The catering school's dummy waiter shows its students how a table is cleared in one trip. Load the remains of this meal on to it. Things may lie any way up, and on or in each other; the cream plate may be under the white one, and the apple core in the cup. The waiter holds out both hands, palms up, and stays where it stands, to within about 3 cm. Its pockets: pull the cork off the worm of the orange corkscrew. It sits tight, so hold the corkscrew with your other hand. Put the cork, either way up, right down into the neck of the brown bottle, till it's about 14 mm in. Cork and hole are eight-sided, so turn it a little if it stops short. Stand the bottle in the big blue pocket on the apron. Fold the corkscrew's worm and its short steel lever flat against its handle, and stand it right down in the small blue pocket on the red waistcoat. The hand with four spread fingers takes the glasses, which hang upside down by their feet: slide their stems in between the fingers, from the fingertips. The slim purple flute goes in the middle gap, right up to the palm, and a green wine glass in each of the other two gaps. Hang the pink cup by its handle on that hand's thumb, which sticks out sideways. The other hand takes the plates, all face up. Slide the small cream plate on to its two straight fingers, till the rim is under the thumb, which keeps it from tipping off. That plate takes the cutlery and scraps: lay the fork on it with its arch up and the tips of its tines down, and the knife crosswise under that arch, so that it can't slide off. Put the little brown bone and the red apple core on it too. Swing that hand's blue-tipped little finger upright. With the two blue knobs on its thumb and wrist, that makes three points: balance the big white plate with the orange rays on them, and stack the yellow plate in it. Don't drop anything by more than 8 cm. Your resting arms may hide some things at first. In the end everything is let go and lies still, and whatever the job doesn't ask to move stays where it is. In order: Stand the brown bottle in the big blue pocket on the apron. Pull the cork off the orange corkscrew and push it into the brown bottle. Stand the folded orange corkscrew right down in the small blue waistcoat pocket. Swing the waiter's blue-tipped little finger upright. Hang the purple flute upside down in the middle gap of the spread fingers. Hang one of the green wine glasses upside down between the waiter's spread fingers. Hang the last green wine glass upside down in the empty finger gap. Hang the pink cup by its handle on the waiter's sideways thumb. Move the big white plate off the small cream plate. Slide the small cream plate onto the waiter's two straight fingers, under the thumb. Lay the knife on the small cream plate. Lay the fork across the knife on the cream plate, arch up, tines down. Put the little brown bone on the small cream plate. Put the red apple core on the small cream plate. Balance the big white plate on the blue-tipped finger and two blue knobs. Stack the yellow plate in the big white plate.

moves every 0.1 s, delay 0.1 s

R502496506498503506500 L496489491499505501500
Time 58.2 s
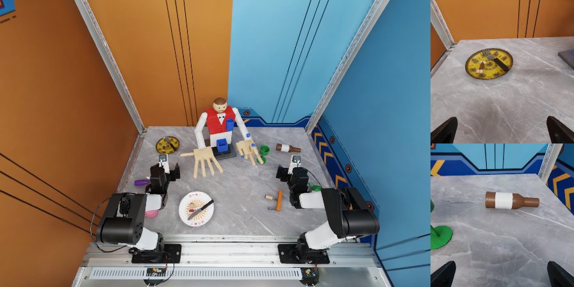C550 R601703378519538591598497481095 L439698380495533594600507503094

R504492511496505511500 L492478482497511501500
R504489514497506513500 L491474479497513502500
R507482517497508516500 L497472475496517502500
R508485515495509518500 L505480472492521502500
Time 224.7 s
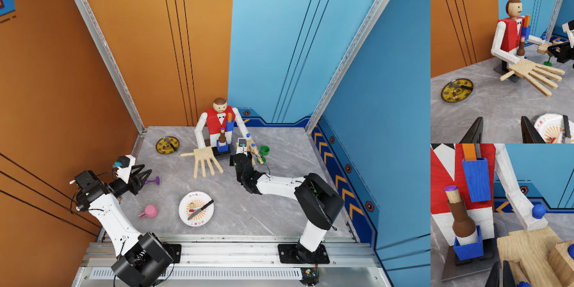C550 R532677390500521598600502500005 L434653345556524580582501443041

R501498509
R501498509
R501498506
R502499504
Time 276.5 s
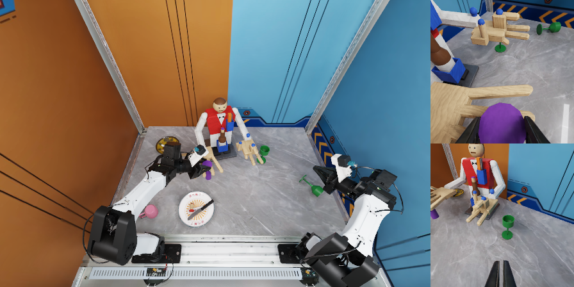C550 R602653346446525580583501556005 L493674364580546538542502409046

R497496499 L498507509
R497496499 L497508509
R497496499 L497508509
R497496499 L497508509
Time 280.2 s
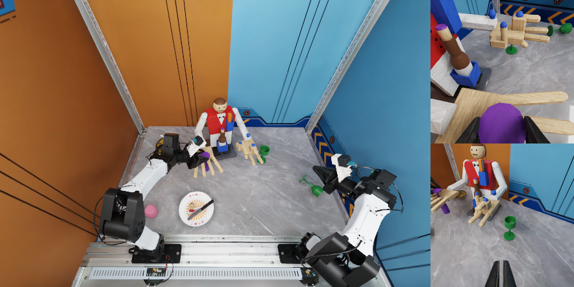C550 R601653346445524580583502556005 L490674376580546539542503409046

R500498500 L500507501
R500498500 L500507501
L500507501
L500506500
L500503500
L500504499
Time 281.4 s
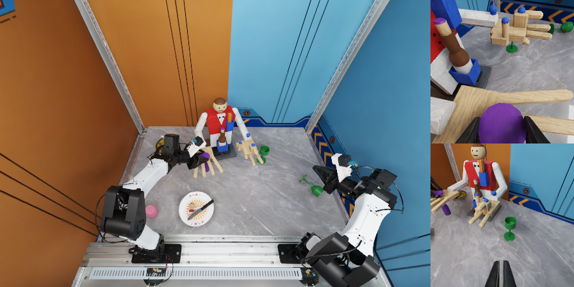C550 R601653346445524580582502557005 L490676377580546538542502409046

L500517498
L500517498
L500514498
L500511498
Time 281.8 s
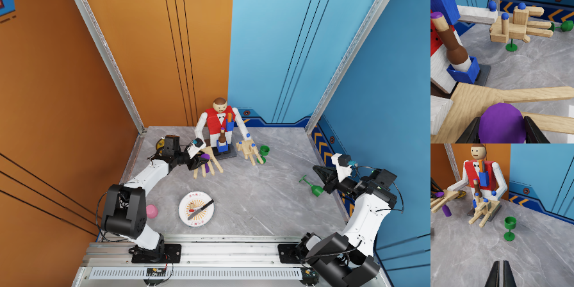C550 R601653346445524580582502557005 L490679377581546538542502409046

L500509497
L500509498
L500508498
L500507498
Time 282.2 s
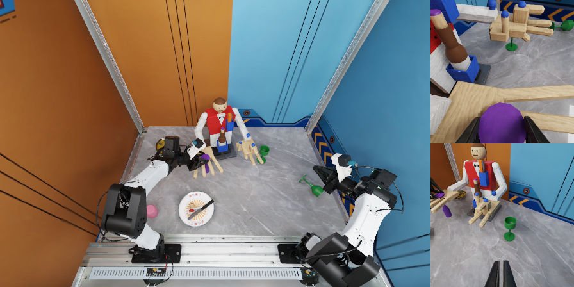C550 R601653346445524580582502557005 L490679377581545538542502409046

L500507498
L500507498
L500507498
L499507498
L500500500500500500490
hold
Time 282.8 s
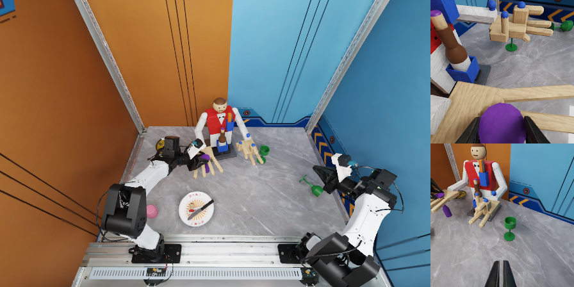C550 R601653346445524580582502557005 L490679377581545538541502409046

hold
hold
L500500500500500500514
L500500500500500500511
L500500500500500500510
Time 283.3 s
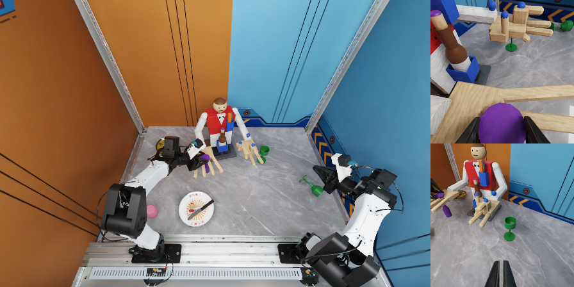C550 R601653346445524580582502557005 L490679377581545538541502409052

hold
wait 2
L492497495
L484493492
L486492491
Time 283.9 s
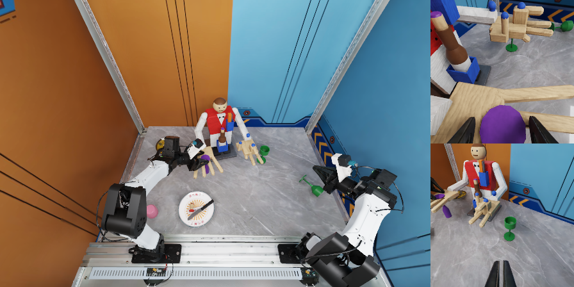C550 R601653346445524580582502557005 L490679377581545538541502409057

L484489489
L486487487
L487485486
L488484487
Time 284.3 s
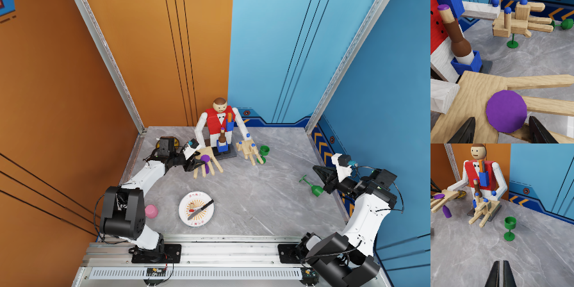C550 R601653346445524580582502557005 L485679375580546538542501409057

L491484488
L492485489
L493485490
L493484491
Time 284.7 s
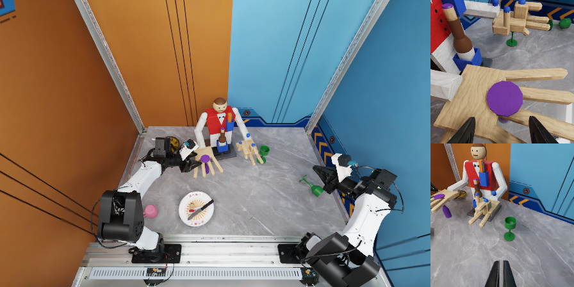C550 R601653346445524580582502557005 L482678373580546538542500409057

L493483492
L495483494503502499500
L498483495503501499500
L500483496503501499500
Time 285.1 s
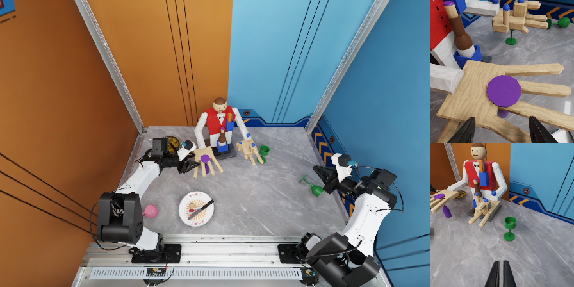C550 R601653346445524580582502557005 L479678372580547537542500409057

L500484496503501499500
L500484496503501499500
L500485497503501499500
L500484497503501499500
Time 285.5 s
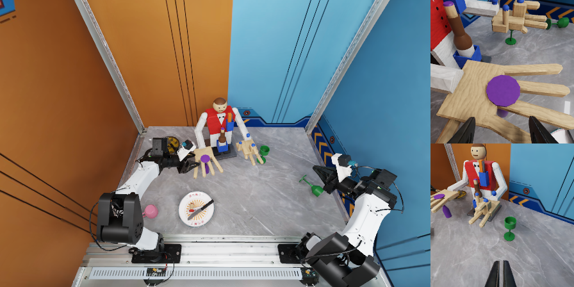C550 R601653346445524580582502557005 L479677372580547537542500409057

L500484497503501499500
L500484497503501499500
L500484497504501499500
L500484498504501499500
L500486498503501499500
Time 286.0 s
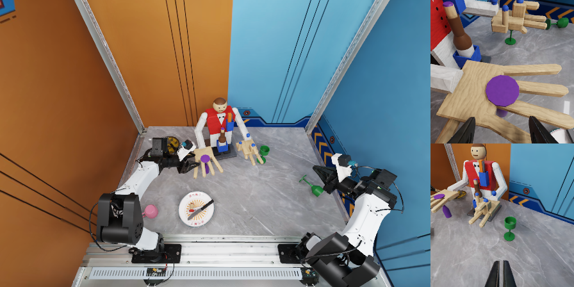C550 R601653346445524580582502557005 L479677372580547537542500409057

L500489499
L500491498
L500491498
L500492498
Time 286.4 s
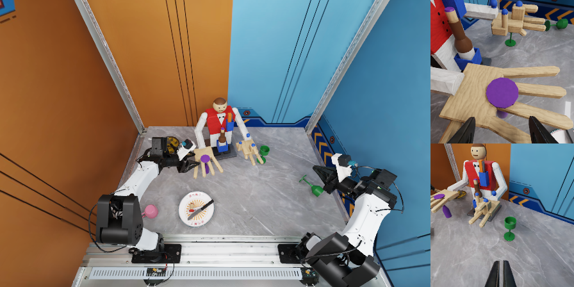C550 R601653346445524580582502557005 L480676372581546537542500409057

L500491499
L500491499
L500491499
L500492498
L500492498
L500492498
L500492498
L500492498
L500492499
L500493500
L499496500
hold
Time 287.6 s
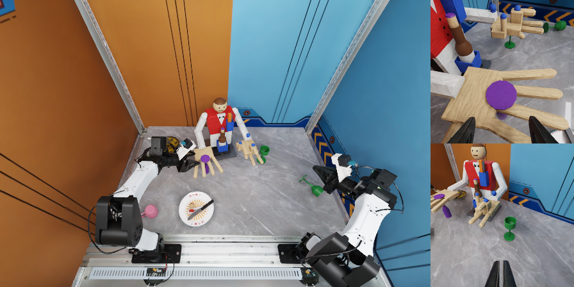C550 R601653346445524580582502557005 L480674371581545537541501409057

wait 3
R501504503496501497500 L488492494501496499500
R502509507492502494500 L477484488501493498500
R503513510488502491500 L468479483501490497500
R505512508490503492500 L479490484499493497500
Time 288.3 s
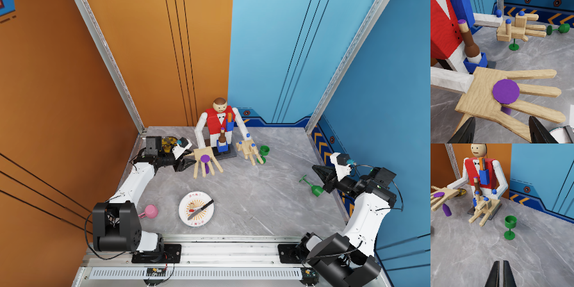C550 R600653347444527579582502557005 L474668371579543543546505411057

R507515508489504492500 L480500481496494497500
R508518507487505491500 L477505479494493496500
R507519509486504489500 L469502475494490496500
R507515507488504491500 L478501481496493497500
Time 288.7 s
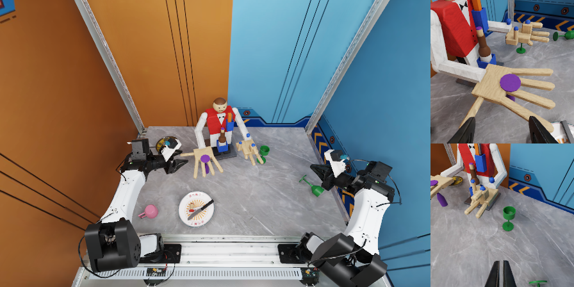C550 R601656349447538576582501557005 L465663366576539552554506416057

R508517506488505491500 L481500479497494496500
R508519505487506491500 L478503478497493495500
R508521506485506490500 L470502474497490495500
R508517504488505492500 L480502480497494496500
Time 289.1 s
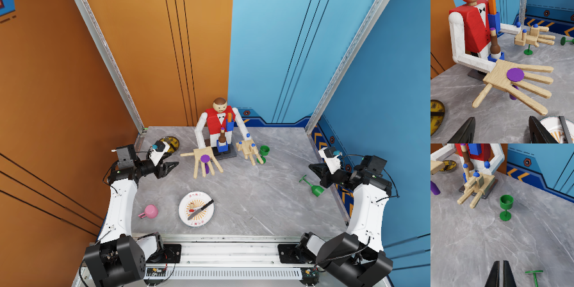C550 R601660351452550572583500556005 L456658360571536561563506423057

R510517504488505491540 L482502480498494495500
R510519504487505490540 L478503480498493494500
R509521505486505489540 L470499476500489493500
R508517503489505491532 L481501481499494494500
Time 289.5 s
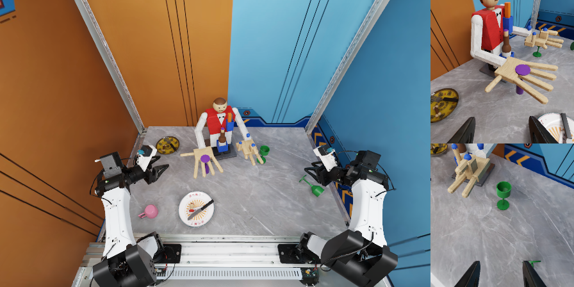C550 R603664353457561567584499555049 L446655354564532570572507431057

R510518503489506490523 L483502482499495493500
R510518503488506489507 L478502483500494491500
R510520505487505488500 L468498482501490491500
R512524506484506485500 L480498488501494493500
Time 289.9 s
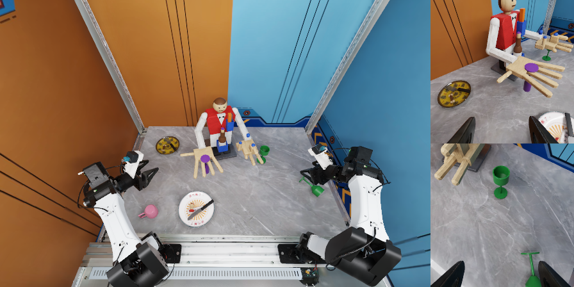C550 R603669355463571561585498553076 L437653348556528578580505441057

R514528506482507483500 L495499494500500494500
R515530506481507481500 L505502498499503495500
R517531506481508479500 L504503499499502496500
R519530506481508478500 L502503500499502496500
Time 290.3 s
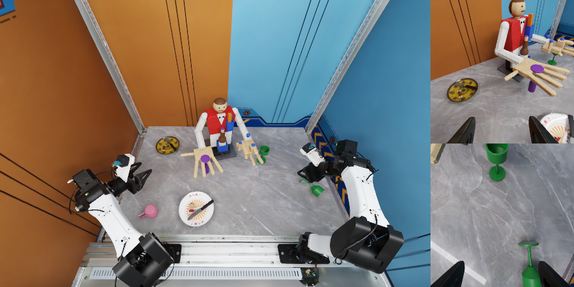C550 R604677358474584548585495553076 L433652346553525581583504444057

R520529506482508477500 L502503501499501497500
R521528506483508476500 L502504501498501497500
R520527506484508476500 L502504501498501497500
R520526507484508475500 L501504501498501496500
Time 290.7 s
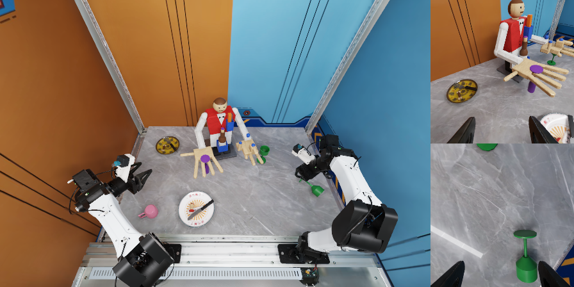C550 R606686360492594532584490553076 L433652346554524581583504444057

R520525508485508475500 L501504501498501497500
R521524507486507474500 L501504501498501496500
R521524507486507474500 L501504501498501496500
R519515503491506479500 L501504501498501496500
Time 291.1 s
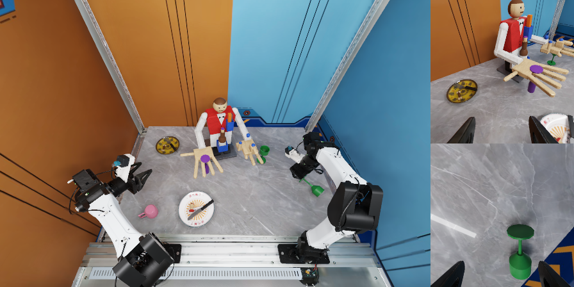C550 R608695364512598516583482553076 L433652346554524581583504444057

R518512503492505480500 L501505501498501496500
R518510502493505481500 L501505501498501497500
R516511505493504481500 L501505501498501497500
R513509502494503485500 L501505501497501497500
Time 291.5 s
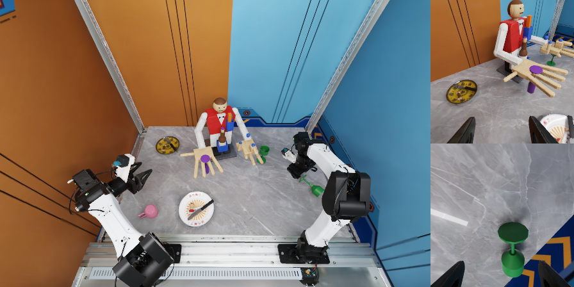C550 R610700367527596508581473552076 L433652346554524581583504444057

R513507499495503486500 L500505501497500497500
R513503499496503487500 L500505501498500497500
R512504501496502486500 L500504501498500497500
R511506500495502486500 L500504501498501498500
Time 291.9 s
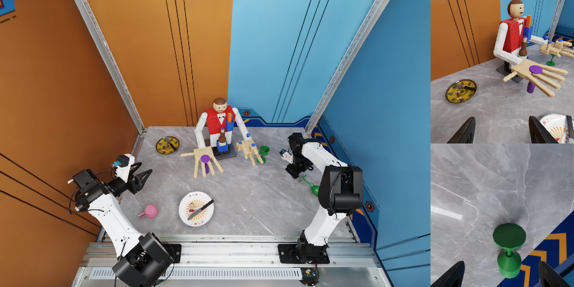C550 R612703368535594504579469553076 L433652346554524581583503444057

R511507499494502486500 L500504501498501498500
R512506499494502487500 L500504501498500497500
R511503499496502489500 L500503501
R510500497497501491500 L500503501
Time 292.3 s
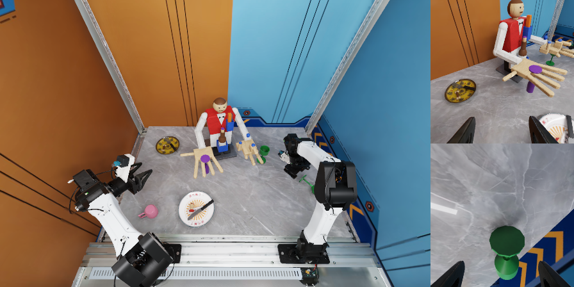C550 R613706369541591499577465553076 L433652346554524580582503444057

R509498496498501492500 L501503501
R507498496498501493500 L501503501
R507498496498501494500 L501503500
R506498496498500494500 L501504500
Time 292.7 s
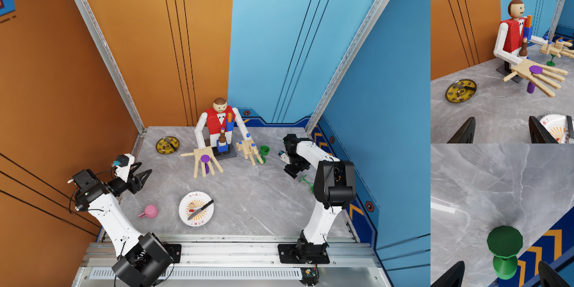C550 R613706369543590499577464553076 L433652346554524581583503444057

R507498496498500494500 L501504500
R507498496498500494500 L501504500
R507498496497500494500 L501504500
R507498496497500494500 L501504500
R506498496498500494500 L501504500
R507499496498500494500 L501504500
R507499496498500494500 L501504500
R507499496498500494500 L501504500
R507499496498500494500 L501504500
R507499496498500494500 L501504500
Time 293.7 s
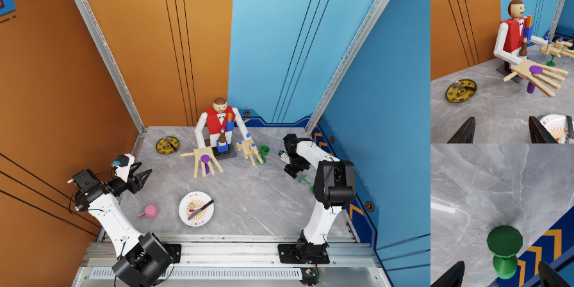C550 R613706369544590499577464553076 L433652346554524581583503444057

R505499496498500495500 L501504500
R504500496498500496500 L501504500
R502501496498501498500 L501504500
R501502496 L501504500
